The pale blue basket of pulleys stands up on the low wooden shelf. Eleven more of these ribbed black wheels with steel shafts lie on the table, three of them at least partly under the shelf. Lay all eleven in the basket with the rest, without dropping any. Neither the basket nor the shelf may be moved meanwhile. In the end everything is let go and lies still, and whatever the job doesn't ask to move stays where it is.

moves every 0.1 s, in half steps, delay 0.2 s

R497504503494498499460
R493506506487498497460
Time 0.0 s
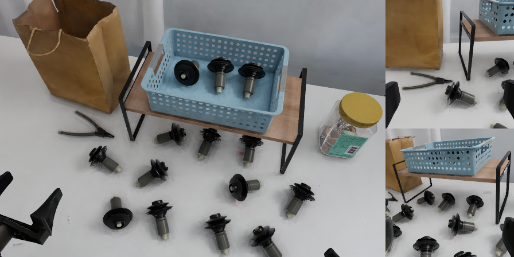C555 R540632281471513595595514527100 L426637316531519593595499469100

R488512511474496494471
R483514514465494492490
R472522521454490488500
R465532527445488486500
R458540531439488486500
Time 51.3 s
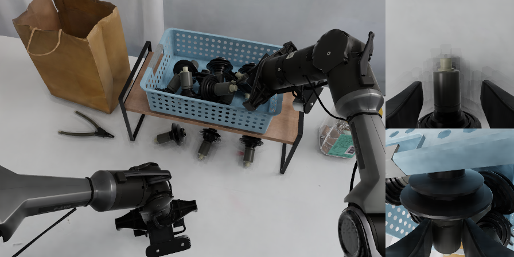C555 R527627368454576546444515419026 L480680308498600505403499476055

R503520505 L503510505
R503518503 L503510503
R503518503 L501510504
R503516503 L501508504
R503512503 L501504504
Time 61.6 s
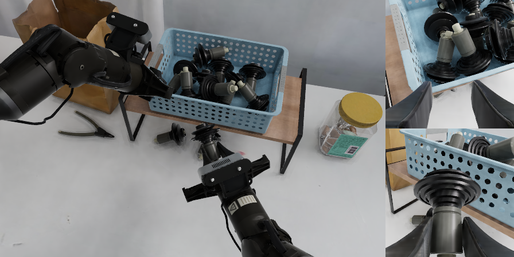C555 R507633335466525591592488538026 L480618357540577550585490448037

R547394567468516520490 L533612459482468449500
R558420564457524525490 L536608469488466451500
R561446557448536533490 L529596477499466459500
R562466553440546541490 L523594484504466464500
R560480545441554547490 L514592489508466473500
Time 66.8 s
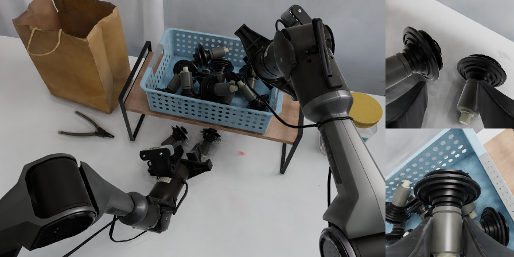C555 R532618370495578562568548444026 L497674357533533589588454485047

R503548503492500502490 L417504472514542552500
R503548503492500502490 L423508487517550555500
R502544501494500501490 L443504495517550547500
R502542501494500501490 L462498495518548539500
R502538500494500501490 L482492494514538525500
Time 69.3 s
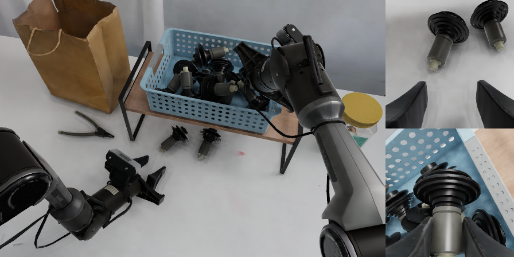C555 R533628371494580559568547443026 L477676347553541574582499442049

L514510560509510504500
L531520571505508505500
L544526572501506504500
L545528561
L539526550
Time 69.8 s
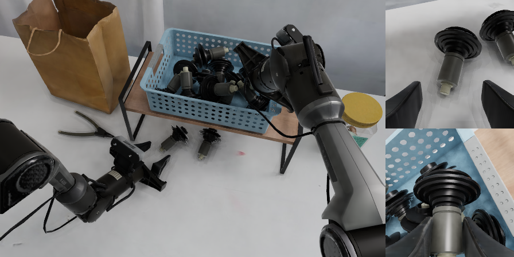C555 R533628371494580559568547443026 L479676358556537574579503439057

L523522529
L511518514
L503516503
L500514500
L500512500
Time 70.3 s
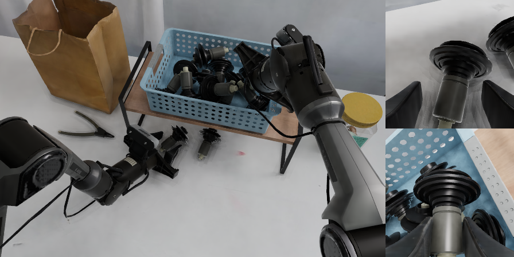C555 R533628371494580559568547443026 L485678365556538574579503438057

L500508500
L500504502
L500502502
hold
hold
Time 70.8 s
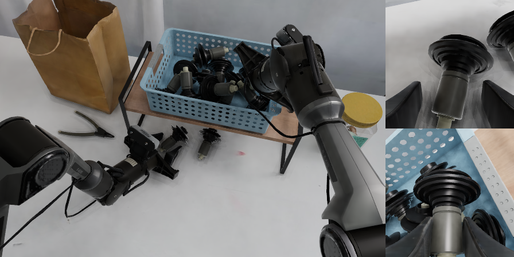C555 R533628371494580559568547443026 L485680365556539573578503438057

hold
R500500500500500500514 L500500498502500500460
R500500500500500500512 L499500496502500500460
R500498500500500500510 L499498496502500500460
L499496496502500500474
L496494491502500500474
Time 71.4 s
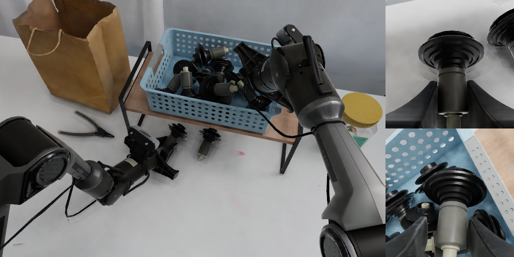C555 R533628371494580559568547443036 L485680365556539573578503438026

L490494486502500500474
L475486463
L462478443500502502490
L475444422508514500490
L493408411520526499490
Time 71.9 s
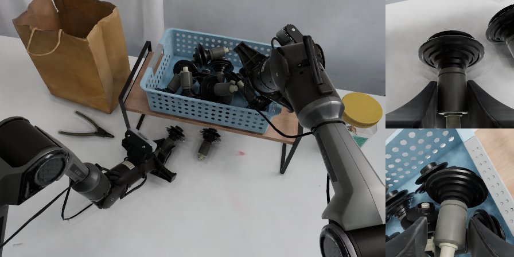C555 R533628371494580559568547443036 L483680362556540573578504438026

R500498498 L531366414537540493490
R501496496 L563338421551550488490
R503478485 L580324430558552486490
R502462475 L583320435560550486490
R511438450499494494500 L578318455558538486490
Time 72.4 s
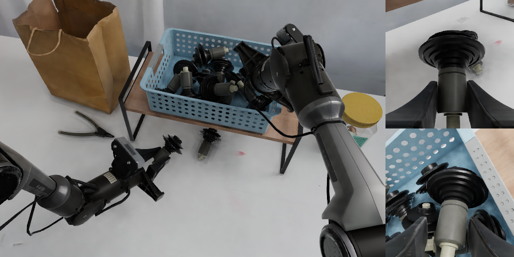C555 R533628371494580560568547443036 L484663346570530565564514424026

R516424430497488488500 L574314476556528485490
R526438395491474478500 L570318516544512487490
R534462368484466469500 L566324544535500490490
R538524359472458461500 L559350576514486497490
R539572363465456457500 L554370596499476502490
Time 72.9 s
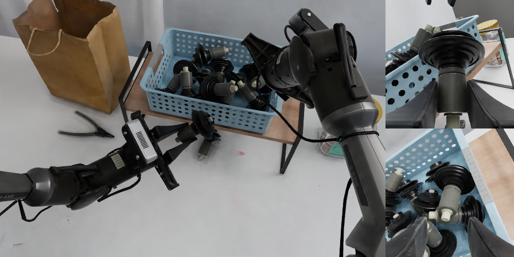C555 R536613358495580560576542450036 L500629343584505554548539421026

R526620385458452454500 L541406603479472507490
R514644404456450453500 L532434601467470510490
R488650431462440452500 L528468592456474515490
R466648453469432454500 L526484582450476516490
R450628481479426456500 L522490569451482512490
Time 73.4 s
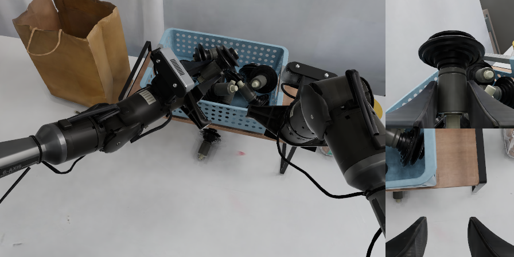C555 R541628333503592538596508474036 L510610364574514566558539428026

R444618497484422457500 L519490561452484507490
R445598509489420455500 L517488554455490502490
R446584513494420456500 L515486548459494500490
R446572517496420456500 L513484538465500498490
R449564518498420455500 L513482528470504495490
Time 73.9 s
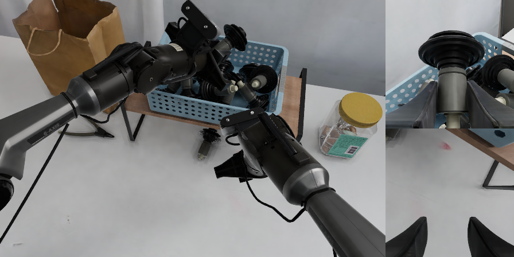C555 R530650330513594531594478527036 L515611379562545565564520425026

R451558520497420453500 L510480518478506493490
R453554519497420451500 L509480512484506492490
R457552516494422450500 L507478504490504492490
R457548518496422450500 L504476501494504493490
R460542520496422450500 L504474499499502494490
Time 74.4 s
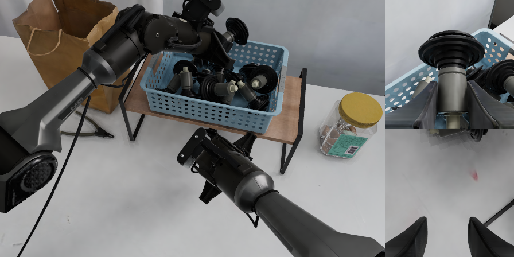C555 R519660333520590540555456571036 L516613385562557554563505422026

R460538520496424448500 L503472497503502493490
R461536519493426446500 L503472497504500493490
R463536519493426444500 L505472497504500493490
R467536516492428442500 L504472499504500493490
R471534515492428440500 L504474499504500493490
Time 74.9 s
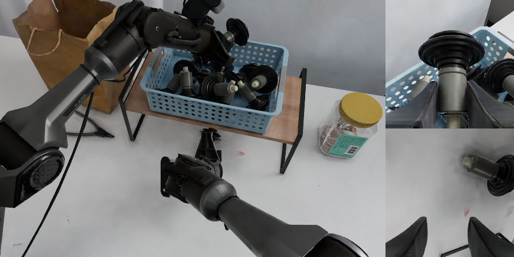C555 R511666337525583550493450587036 L517613385563559551562502422026

R471534515491430438500 L502476500503500495490
R473532515493432436500 L500482500
R475530514493438438500 L500490498
R479528513494442440500
R486524510494454448500
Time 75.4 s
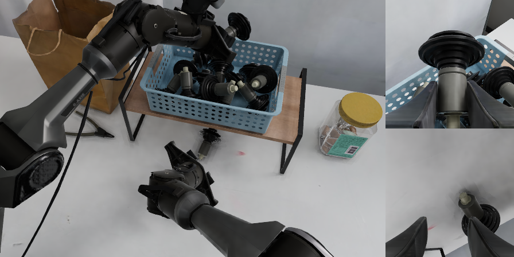C555 R503671341528575560436469570036 L517610385564556552562502422026

R493520506494464456500 L500506500
R499516504496474464500 L500506500
R501514504496480468500 L500504500
R505512503499488478500 L500504500
R508512500499496486500 L500504500
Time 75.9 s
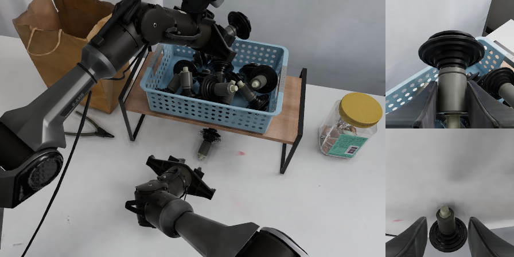C555 R498674343529569567412492546036 L517609385565556552562502422026

R510512498500500492500
R512512497498500492500
R512512497498502492500 L500504500
R511512495498502492500 L500504500
R509510496 L500504500
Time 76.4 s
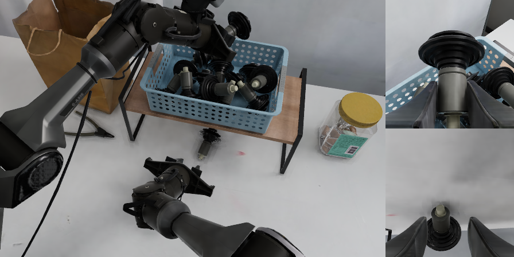C555 R498674343529567568409497542036 L517609385565556552562502421026

R506506499 L500504500
R504502499 L500504500
hold
hold
hold
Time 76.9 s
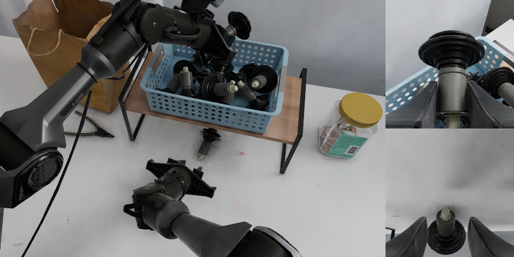C555 R499675343532567567410500543036 L517609385565556552562502421026

hold
R503498503498500500520 L502502500495496497490
R506496509496500501520 L503502497490494492490
R510490518495500503510 L509500494477486483490
R515486527493502506500 L512500491468480477490
R520482540490500509500 L518502488456472469490
R520478551488498511500 L523502484450468465490
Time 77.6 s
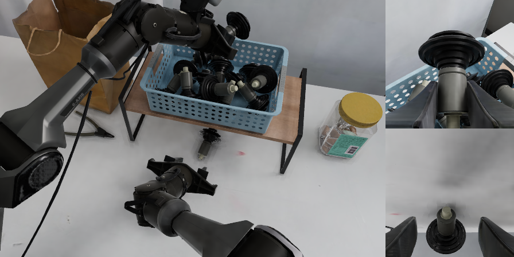C555 R500675344532568566409502542055 L517610385564557552566493425026

R522492557490498511500 L533514490450466463490
R520506559492498510500 L540528497450464465490
R516526552496498507500 L542556511463476476490
R513538544497498507500 L542580521478488487490
R508538535499498506500 L529582520489498496490
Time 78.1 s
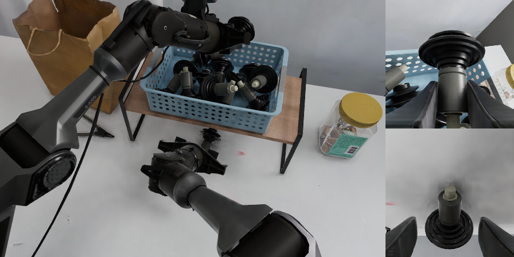C555 R506673354531572562410502543055 L522613384565558549576456451026

R505530532501498506500 L522570513493502497490
R499516523501498506500 L513538503
R496504517 L507510503
R495498512 L504494501
R494496510 L504492499
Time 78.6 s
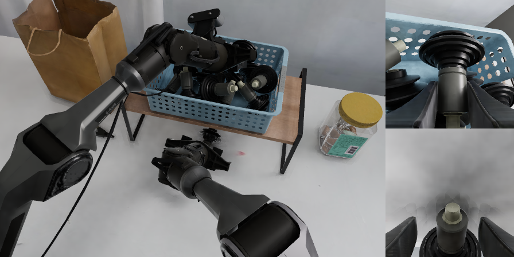C555 R508680359530574560410502543055 L526629387564562545577451459026

R496496507 L504492499
R496496507 L504492499
R496498507 L502492500
R497498505 L502492500
L502494500
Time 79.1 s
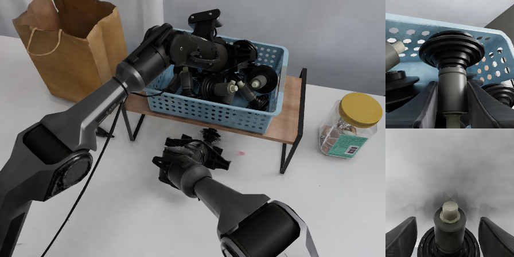C555 R508680360529574561409501542055 L526629387565561545576451458026

L500494500
L500494500
L500496500
L500496500
L500496500
L500496500
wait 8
R500500500500500500460 L498498500500500500514
R500498500500500500460 L498498500500500500512
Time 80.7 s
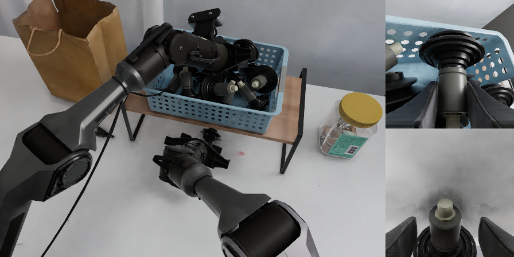C555 R507680360528574561409500542055 L527628387565561545576450458026

R500498500500500500460 L498498500500500500510
R500496500500500500475 L500504498
R500496498500500500476 L492506494
R500496498500500500475 L487500491
R499482496 L475482483497502507500
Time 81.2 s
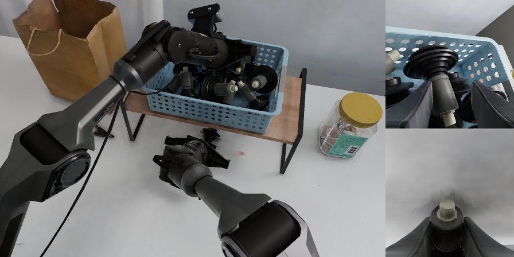C555 R508680360528574561409500542026 L527625387566559547575450457037

R496468493 L466466477498504511500
R492442467497508505490 L439462467501508522500
R489418443495518512490 L413466463506512534500
R490416408492540527490 L388478455506516544500
R488428382487558540490 L376492447506518550500
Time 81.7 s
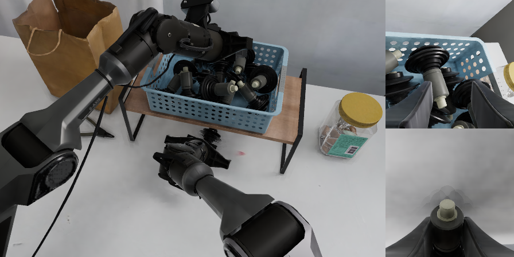C555 R508677358528576559411499545026 L521616382565560546575453454037

R499434391491574549490 L372512436500518551500
R506432412496580552490 L372524430497516550500
R513422443505582554490 L377538422492512545500
R518414463511582555490 L378544420487510540500
R524410478513584556490 L382550417484506535500
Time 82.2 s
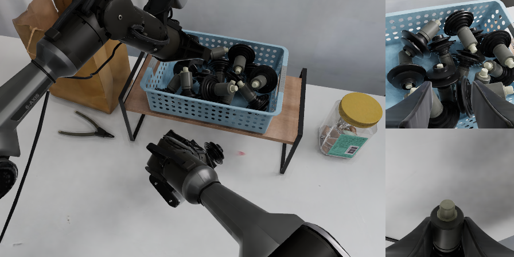C555 R505662339526587543440480577026 L498611370551574543579478443037

R525406486515584556490 L383554415483502531500
R525404492515582556490 L385556414484498528500
R522402497516580558490 L387556414486496526500
R521402501516580560490 L387556414489494521500
R522404505516580560490 L385556412490492519500
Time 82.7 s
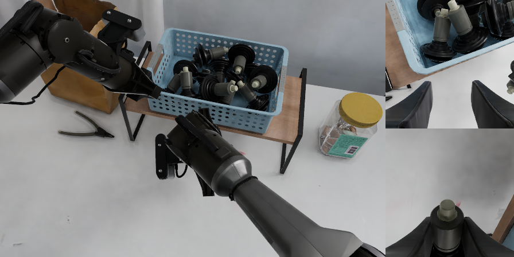C555 R509646335516591538502461592026 L475616353537585536581489442037

R523404509515580562490 L389556415495490515500
R523406509513578563490 L395554420500488510500
R526408512513578565490 L401552429510484506500
R526410516511578563490 L406548434516484500500
R530414522511578565490 L419542443521482495500
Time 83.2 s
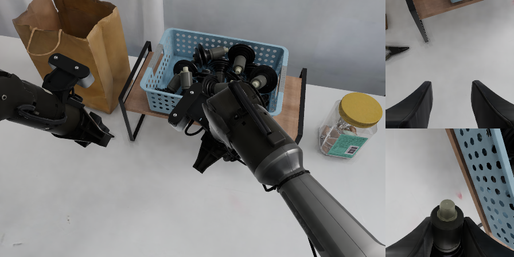C555 R514630337501591541564468570026 L453624335528588537585495447037

R533416525509578566490 L428538449527482492500
R538420528509576566490 L444532462527484492500
R539424534507576566490 L452530470524486490500
R542430539506576567490 L465524482519488491500
R543434543504574569490 L474522486513490495500
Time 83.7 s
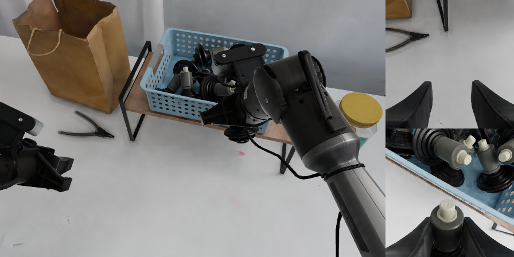C555 R521617342488587548598501522026 L438630324529578556590499456037

R542444548502570569490 L486518491505494497500
R539456550500564568490 L488518493502496500500
R532466550498554560490 L491516496
R527470545498544554490 L493518497
R519474535500532541490 L496516499
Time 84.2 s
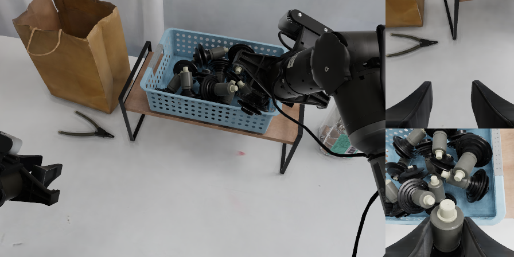C555 R530608350478581555586542472026 L434630322530569566592499460037

R512478526501522531490 L496516499
R504480518504514518490 L497516497
R499482513504506509490 L497516497
R498484509505504505490 L498516499
R497484507505502503490 L498512499
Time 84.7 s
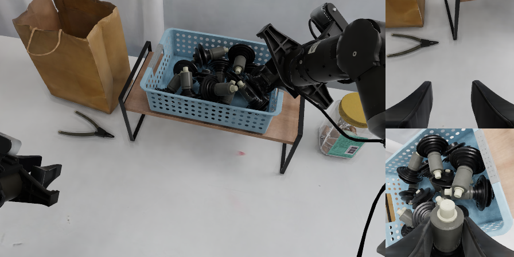C555 R534606355472577557568558455026 L434630321529569566592499460037

R497486507505502503490 L498508500
R497486507505502503490 L500506500
R499488504 L500506500
R499492504
R499494504
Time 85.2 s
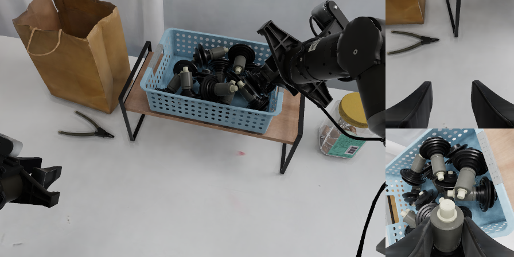C555 R534605356471576558567559455026 L433632321528570566592500460037

R500496502
hold
hold
hold
hold
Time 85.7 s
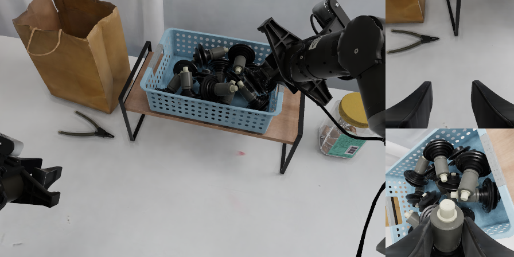C555 R534604357471575559566560456026 L433632321528570565592500461037

R499510504
R498520511498500499490
R499542521494498499490
R496562528487498499490
R497580530485496497490
R496584528485496497490
